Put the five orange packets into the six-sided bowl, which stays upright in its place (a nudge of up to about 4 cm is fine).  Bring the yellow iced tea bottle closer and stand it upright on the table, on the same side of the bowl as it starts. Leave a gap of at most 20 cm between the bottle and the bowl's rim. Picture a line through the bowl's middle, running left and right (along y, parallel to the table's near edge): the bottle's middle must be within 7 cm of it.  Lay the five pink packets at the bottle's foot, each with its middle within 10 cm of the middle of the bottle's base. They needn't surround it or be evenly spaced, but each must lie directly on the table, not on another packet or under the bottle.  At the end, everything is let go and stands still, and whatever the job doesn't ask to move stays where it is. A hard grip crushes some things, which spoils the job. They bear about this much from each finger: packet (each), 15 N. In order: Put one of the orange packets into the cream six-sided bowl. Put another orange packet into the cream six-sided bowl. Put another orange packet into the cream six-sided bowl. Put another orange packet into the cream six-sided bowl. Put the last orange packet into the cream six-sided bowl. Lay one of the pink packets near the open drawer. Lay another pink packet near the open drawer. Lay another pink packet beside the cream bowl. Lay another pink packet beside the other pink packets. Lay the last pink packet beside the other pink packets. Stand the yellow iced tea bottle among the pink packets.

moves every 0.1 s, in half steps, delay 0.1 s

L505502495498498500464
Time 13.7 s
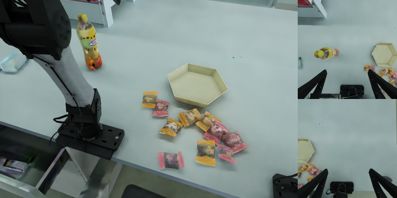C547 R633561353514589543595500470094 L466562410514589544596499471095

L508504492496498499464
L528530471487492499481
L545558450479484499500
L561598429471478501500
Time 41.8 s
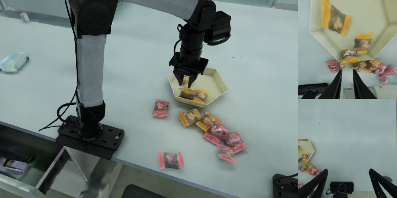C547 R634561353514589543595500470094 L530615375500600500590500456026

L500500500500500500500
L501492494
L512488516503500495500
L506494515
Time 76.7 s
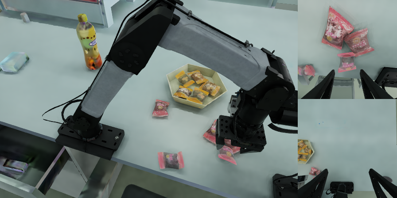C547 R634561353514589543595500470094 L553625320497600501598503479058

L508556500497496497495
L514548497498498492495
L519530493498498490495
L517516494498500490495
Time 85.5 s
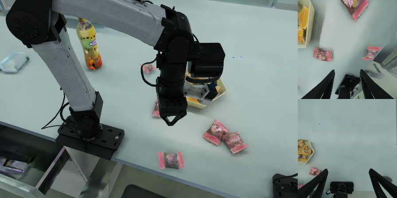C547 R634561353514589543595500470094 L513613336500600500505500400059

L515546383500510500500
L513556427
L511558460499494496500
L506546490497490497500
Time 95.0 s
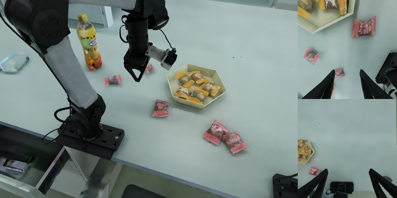C547 R634561353514589543595500470094 L494612380499600500471500404058

L630492409500538500500
L637490413501538498500
L640490414501538498500
L641492412501540498500
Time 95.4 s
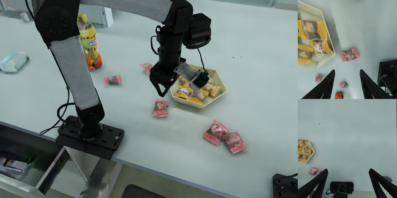C547 R634561353514589543595500470094 L513613365498600499448498415058

L641492410501542498500
L638492409501544498500
L634492410501546498500
L632496408500550500500
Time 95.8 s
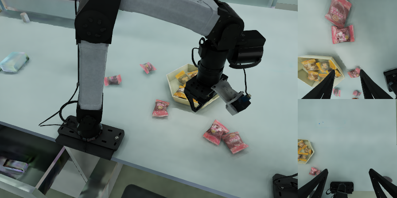C547 R634561353514589543595500470094 L540613348500600500425500433058

L614516419500546502500
L595536427501544504500
L551548455501530506500
L525548477501520506500
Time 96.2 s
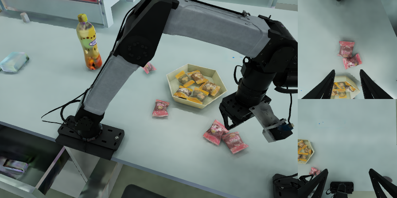C547 R634561353514589543595500470094 L560617334501600500412501453058

L509530494502510501500
L511518502
L506512501
L504510501
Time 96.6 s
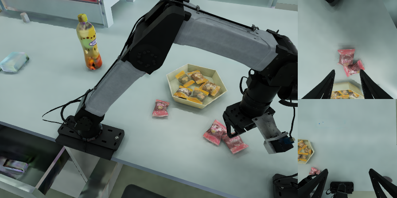C547 R634561353514589543595500470094 L562621332499600500409499458058

L502508501
L502506501
L502506501
L502506501
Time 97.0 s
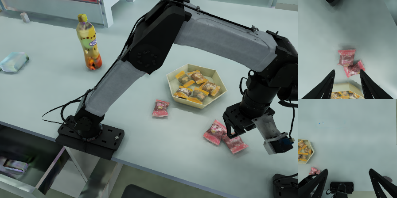C547 R634561353514589543595500470094 L562622332500600500409500458058

L502506501
L502506501
L500504502
hold
hold
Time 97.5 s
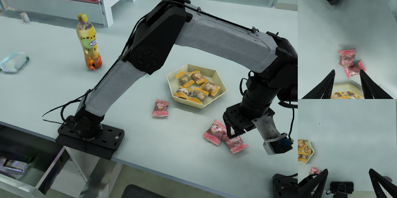C547 R634561353514589543595500470094 L562622332500600500409500459058

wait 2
L500512502
L500526502
L498548500
L498564500
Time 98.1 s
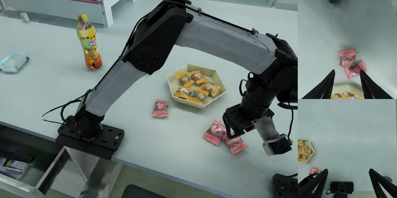C547 R634561353514589543595500470094 L562624332500600501409500459058

L502562500498500500495
L508554500500500498495
L510532498499500496495
L508518498499500496495
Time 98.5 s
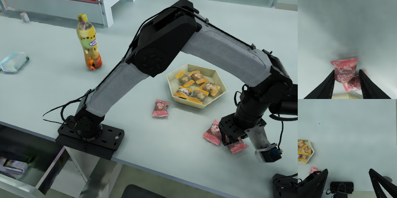C547 R634561353514589543595500470094 L561634332498600501409498459053

L506508499499500496495
L502504500500500498495
L498504500500500500495
L496502499498500500495
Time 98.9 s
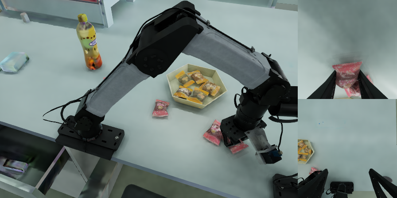C547 R634561353514589543595500470094 L562635332500600501409500459047

L496502499499500502495
L496502499499500502495
L498500500500500500495
L498500500500500500495
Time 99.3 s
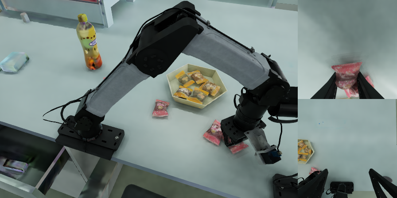C547 R634561353514589543595500470094 L562635332499600501409500459040

L498500500500500500495
L500498500500500500495
L500498500500500500495
L500498500500500500495
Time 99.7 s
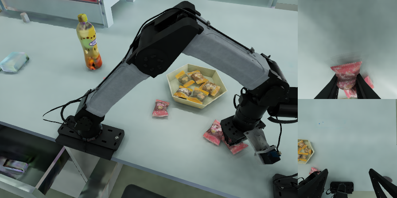C547 R634561353514589543595500470094 L562636332499600501409499459033

L500498500500500500495
L500498500500500500495
L500498500500500500495
L500498500500500500495
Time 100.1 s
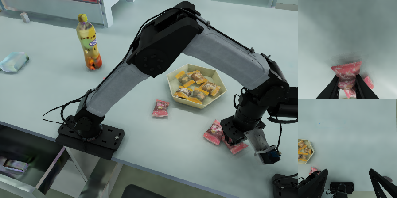C547 R634561353514589543595500470094 L562636332499600501409499459031

L500498500500500500509
hold
hold
hold
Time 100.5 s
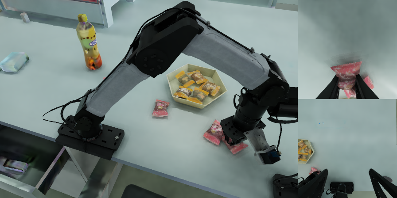C547 R634561353514589543595500470094 L562636332499600501409499459031

L500472500
L500446500
L500404502
L499370504499498496500
L469376532499490496500
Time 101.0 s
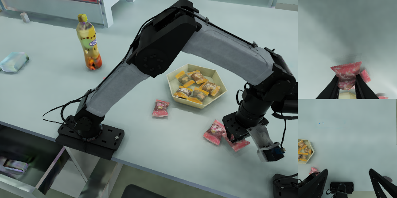C547 R634561353514589543595500470094 L562630332498600501409498459031

L438390558500482498500
L403426592500470500500
L389458610498464500500
L384480615500462498500
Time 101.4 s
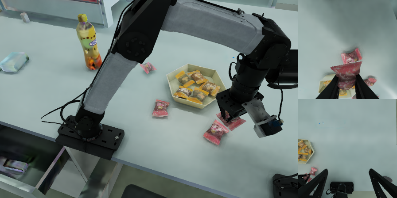C547 R634561353514589543595500470094 L553616342497600501413498451031

L398484613501462494500
L406484612502464489500
L410482613503466487500
L406486614503468489500
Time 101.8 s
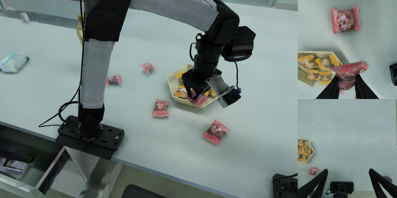C547 R634561353514589543595500470094 L534615359494600499425495434031

L406486614503468489500
L404488614504470491500
L402490613504470491500
L411512600504476493500
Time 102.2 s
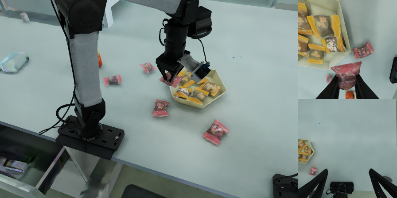C547 R634561353514589543595500470094 L514614381496600498444496417031

L422534587504480493500
L456564554505492495500
L484584535504498493500
L505588519505502495500
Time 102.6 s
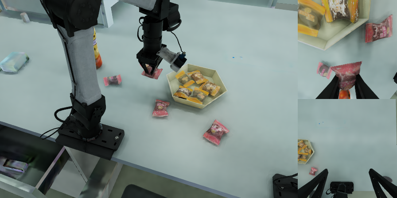C547 R634561353514589543595500470094 L500621393497600497456496410031

L512582516507504494500
L516554517508502492500
L516530517508502492500
L516514515506500492500
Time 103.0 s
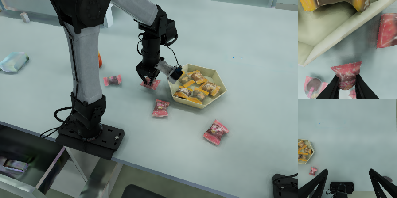C547 R634561353514589543595500470094 L500632393497600497455496411031

L511508510505500495500
L505506503
L502506500
L502506500
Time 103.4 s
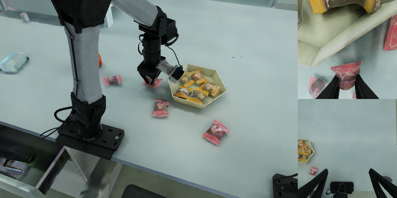C547 R634561353514589543595500470094 L501633395499600500454499411031

L502506500
L502504500
hold
hold
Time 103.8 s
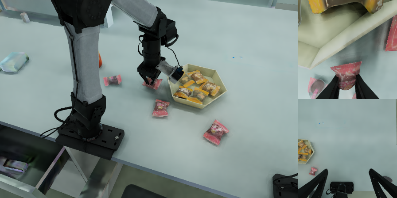C547 R634561353514589543595500470094 L501634395499600500454500411031

hold
hold
L501500498498500500514
L500500498498500500514
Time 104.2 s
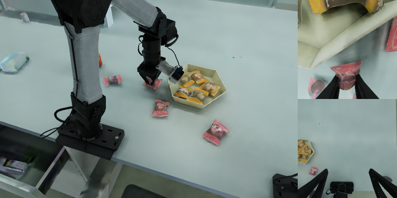C547 R634561353514589543595500470094 L501634395500600500454500411033

L500500498498500500508
hold
hold
hold
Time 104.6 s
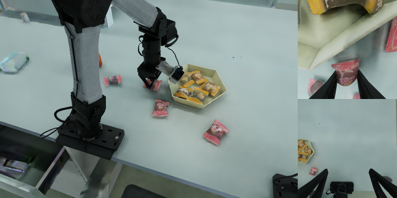C547 R634561353514589543595500470094 L502634395500600500454500411044

L500470500
L500440500
L506396499
L507362496503496497500
L527378467503478497500
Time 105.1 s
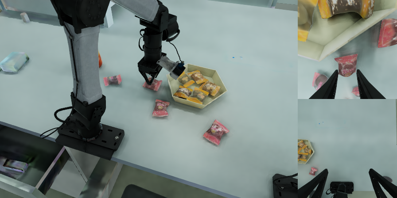C547 R634561353514589543595500470094 L502626395499600499454498411044

L543412432500458500500
L567458393497434503515
L584480381497414503515
L597482382500398500509
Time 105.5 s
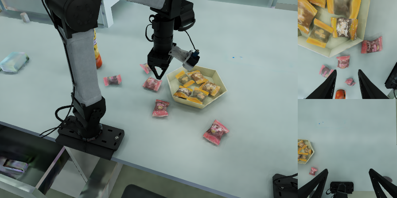C547 R634561353514589543595500470094 L511615385499600499467499406054

L605484390503390497500
L608490393503384497500
L608494393502382500500
L608494393502380500500
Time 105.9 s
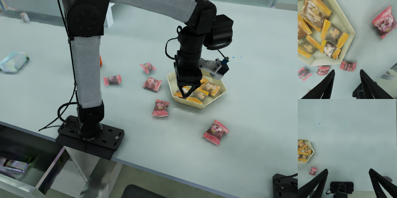C547 R634561353514589543595500470094 L529614364498600499509499400059

L610494393504380499500
L594514405504390499500
L581534418504400499500
L550546453504426499500
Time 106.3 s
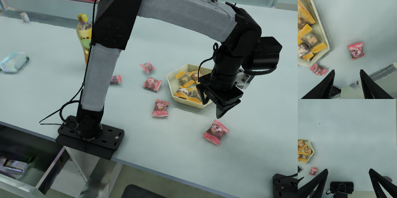C547 R634561353514589543595500470094 L546616344498600499553500415059

L537548483505446497500
L525530502504466493500
L518518508504480493500
L510512508505488495500
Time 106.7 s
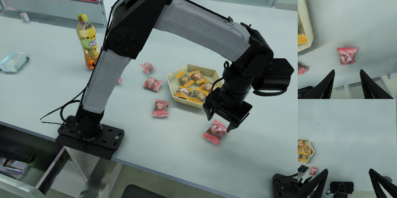C547 R634561353514589543595500470094 L550622338497600498571501430059

L508508508505492497500
L506506507505494497500
L504506507506496499500
L504506507506496499500
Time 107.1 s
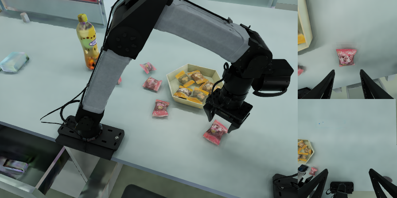C547 R634561353514589543595500470094 L551623338499600498574500432059

L502504510506496499500
L502504510
L502504508
L501502506
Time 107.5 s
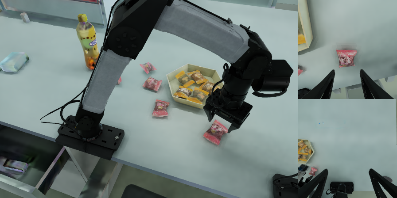C547 R634561353514589543595500470094 L551623339499600499575500433059

hold
hold
hold
hold
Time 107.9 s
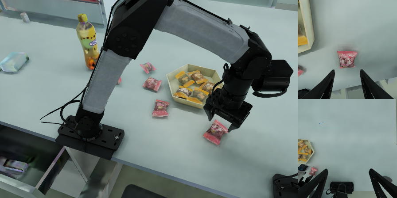C547 R634561353514589543595500470094 L551624339499600501575501434059

hold
L500512500
L500524500
L500542500498500500495
L502554500498498500495
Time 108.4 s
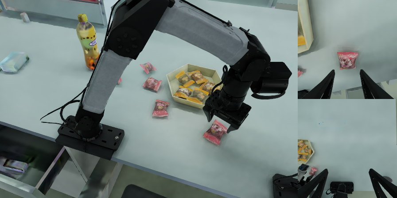C547 R634561353514589543595500470094 L551626339499600501575502434058

L506550499500500498495
L510542500499500496495
L512524499499500494495
L514512499499500494495
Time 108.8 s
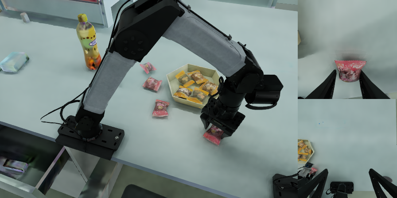C547 R634561353514589543595500470094 L550634339496600501575503434051

L510504500499500494495
L508500498499500496495
L504500499500500498495
L504496499498500499495
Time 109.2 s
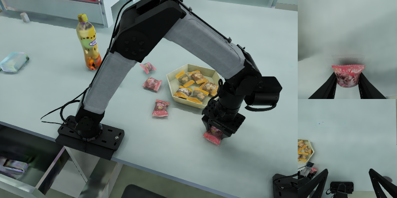C547 R634561353514589543595500470094 L551636339498600501575502434044

L504496499498500499495
L504496499498500499495
L502498500498500499495
L502496500500500498495
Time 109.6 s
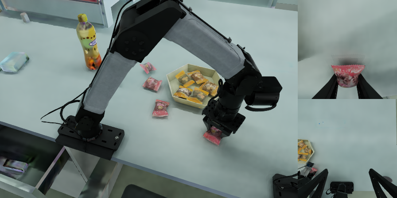C547 R634561353514589543595500470094 L551636339498600501575502434037

L502498500500500498495
L502498500500500498495
L502498500500500500495
L500498500500500500495
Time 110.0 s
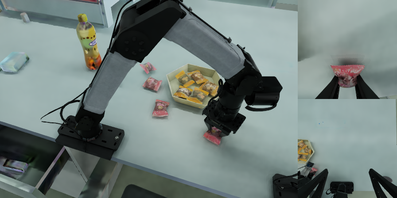C547 R634561353514589543595500470094 L551636339499600501575501434031

L500498500500500500495
hold
hold
L500498500500500500509
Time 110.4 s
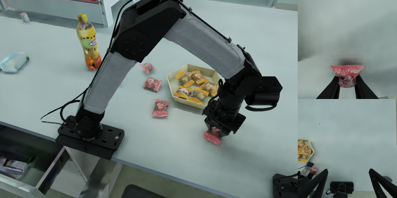C547 R634561353514589543595500470094 L551636339499600501575501434030

hold
hold
hold
L500472500
L500448500
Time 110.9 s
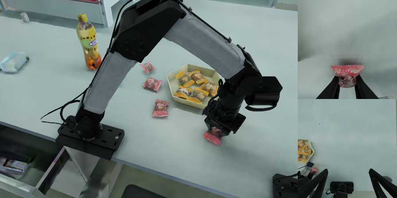C547 R634561353514589543595500470094 L551636339499600501575501434030

L497406503
L493374506500498498500
L455378527500490498500
L417396547500482498500
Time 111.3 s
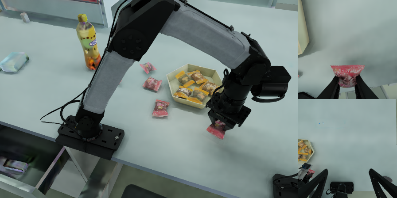C547 R634561353514589543595500470094 L552625340499600500575501434030

L368440574499474502500
L342472586499468506500
L337490591499466504500
L345494591500466500500
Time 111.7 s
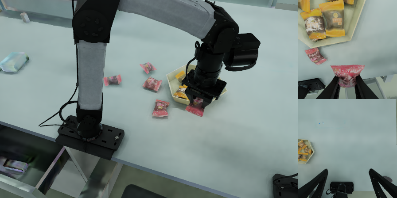C547 R634561353514589543595500470094 L532615352498600499585501447030

L351492590501470498500
L355494591503472495500
L355496591503474495500
L353498589501476498500
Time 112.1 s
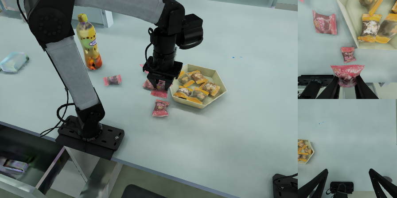C547 R634561353514589543595500470094 L506614369499600499595501470030

L368520575502484500500
L384540563500490500500
L429570536
L467586525504508499500
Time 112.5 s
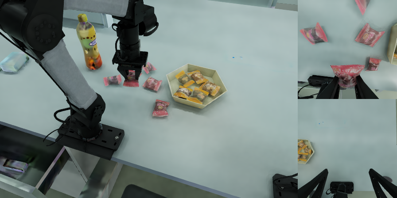C547 R634561353514589543595500470094 L483618381499600497599501489030

L496586517505512497500
L507578519507510496500
L512550522511508495500
L512530522511506495500
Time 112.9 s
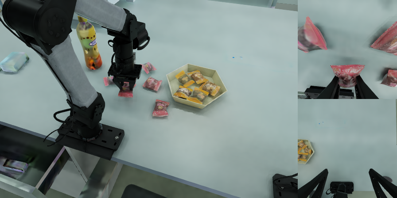C547 R634561353514589543595500470094 L480631381498600495599502486030

L510514516509504496500
L507508511505504497500
L501508504
L500508502
